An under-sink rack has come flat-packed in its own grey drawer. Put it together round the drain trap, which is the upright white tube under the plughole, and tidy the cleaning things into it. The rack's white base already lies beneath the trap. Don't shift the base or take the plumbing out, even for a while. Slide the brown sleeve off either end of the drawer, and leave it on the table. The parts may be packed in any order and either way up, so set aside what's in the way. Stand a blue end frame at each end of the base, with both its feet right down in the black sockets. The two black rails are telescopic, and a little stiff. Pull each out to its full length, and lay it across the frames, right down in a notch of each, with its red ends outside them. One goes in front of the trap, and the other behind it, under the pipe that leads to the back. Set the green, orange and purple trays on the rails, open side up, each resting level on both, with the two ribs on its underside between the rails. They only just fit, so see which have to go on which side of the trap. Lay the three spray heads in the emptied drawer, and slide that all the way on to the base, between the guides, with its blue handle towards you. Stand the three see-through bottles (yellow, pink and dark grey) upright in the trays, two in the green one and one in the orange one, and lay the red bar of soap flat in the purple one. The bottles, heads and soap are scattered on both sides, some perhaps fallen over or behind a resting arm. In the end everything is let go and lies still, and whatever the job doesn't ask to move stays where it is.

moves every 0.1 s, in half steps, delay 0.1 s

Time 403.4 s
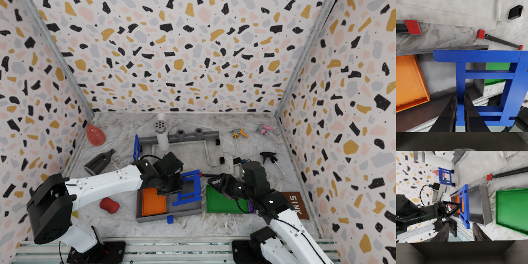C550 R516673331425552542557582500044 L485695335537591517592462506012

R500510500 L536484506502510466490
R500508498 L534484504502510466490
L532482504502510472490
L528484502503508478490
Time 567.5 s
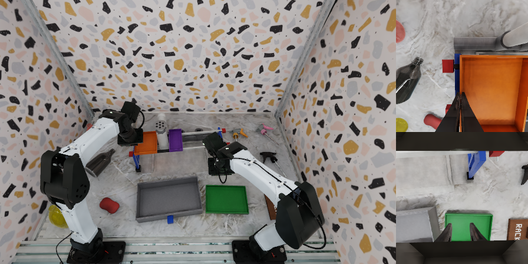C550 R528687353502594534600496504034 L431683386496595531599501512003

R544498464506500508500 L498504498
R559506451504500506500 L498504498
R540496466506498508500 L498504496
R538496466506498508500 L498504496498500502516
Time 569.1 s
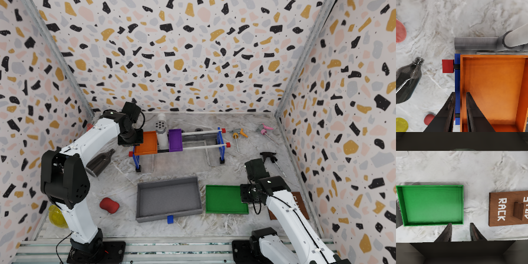C550 R556697328502596529600499499034 L431684386494595532599502512018

R504510502510496503500
R504508504512496505500
R504508506512496505500
R504508504512496503500
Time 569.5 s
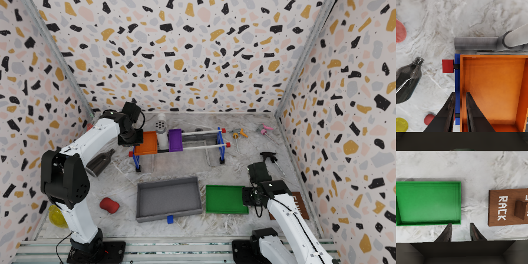C550 R558699327502596528600498499034 L431684386494595532599502512018

R500504506510496503500
R498502508510496503500
R497498510512498503500
R497498510512498503500
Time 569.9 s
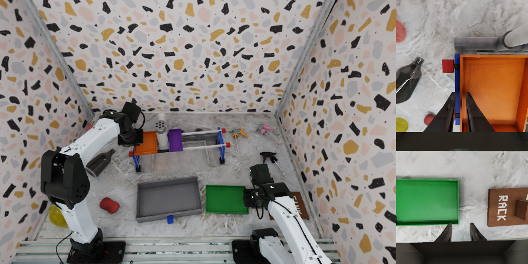C550 R559700326502596528600498500034 L431684386494595532599502512018

R495498510512498503500
R495496512510498503500
R497496510508498504500
R496496508506498502500
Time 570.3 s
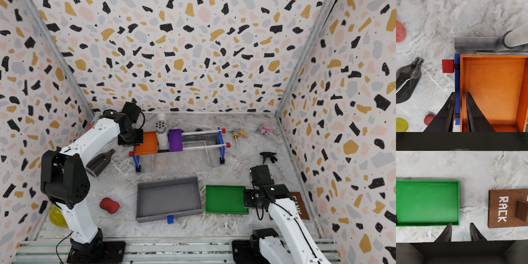C550 R559700326501595531600499500034 L431684386494595532599502512018

R498498504
hold
hold
hold
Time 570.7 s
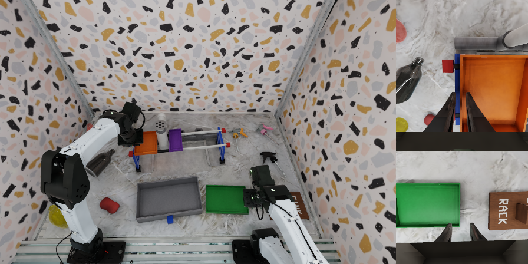C550 R559700327500594533600500500034 L431684386494595532599502512018

hold
R498522504500502502500 L500470500
R497542510 L500440500
R495558514 L502410504
R495536518 L503420510508500498500
R495536526506504502500 L502448506508500498500
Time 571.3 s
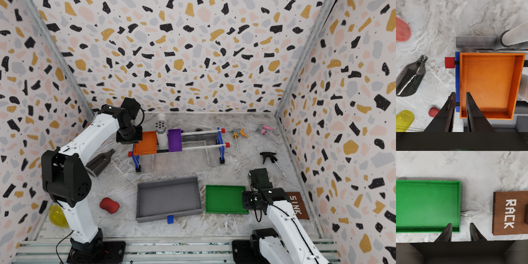C550 R559707327500595531600500501034 L431677385494595529599503512018

R496538534508504502500 L500480500
R496546530506504502500 L500482506
R498544530506504502500 L503480512508500498500
R498520528508504502500 L503480514510500497500
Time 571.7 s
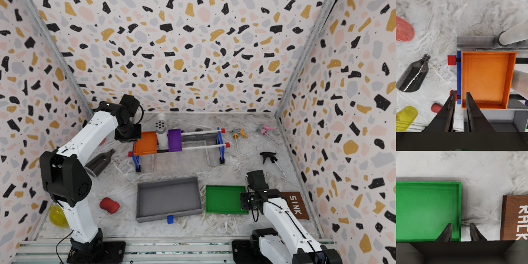C550 R558715329500595530600500500034 L431675384493596527599504512018

R497506524510502501500 L503480514510500497500
R499504512 L503480514510500497500
R500504504 L503480514510500497500
R502506498 L503484512508500498500
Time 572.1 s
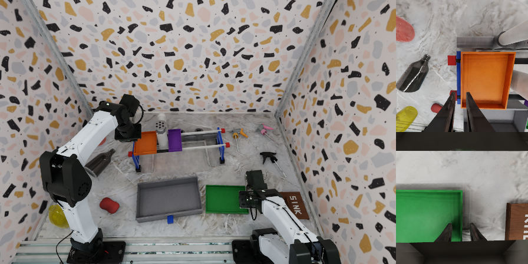C550 R558716332499594534600501500034 L431675385493596528599503512018

R502506496 L502488508
R502506496 L500492504
R502506496 L500494500
R500504496498502500466 L500496500
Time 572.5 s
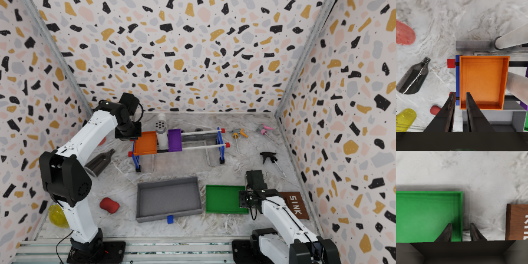C550 R558716333499594535600501500034 L431673386494595531599502512018

R500502496498502500466 L500496498
R504502494498502500486 L500496498
R502502494 L500496498
R502504494 L500496498
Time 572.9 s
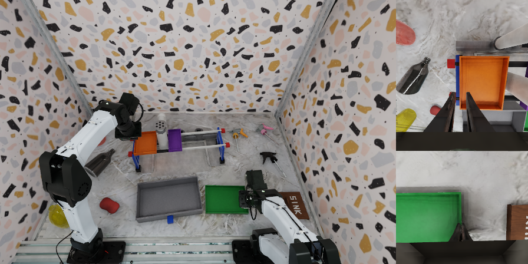C550 R558716333499594535600502499003 L431673386494595531599502512018

R500504492
R502504492 L500496498
R502502494
R502504492
R500504492
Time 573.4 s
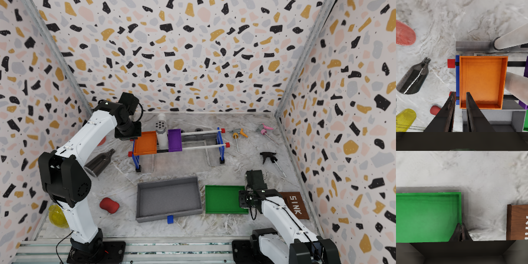C550 R558716333499594535600502499003 L431673386494595531599502512018

R500504492
R500504492
R502478492
R502456492
R502442492
R498444502
R499444510
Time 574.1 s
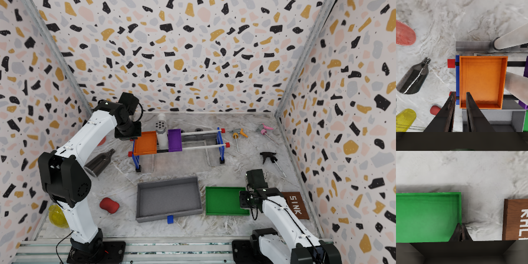C550 R558713331499595532600501499003 L431673386494595531599502512018

R498448508
R499446510
R499446514506500500498
R499450514506500500498
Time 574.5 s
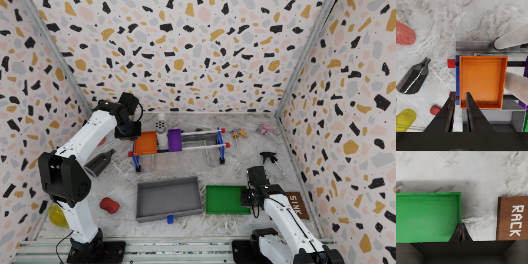C550 R558708330499595530600501499003 L431673386494595531599502512018

R499454512506502500498
R499456512508502502498
R499454514508500502498
R499456514510500501498
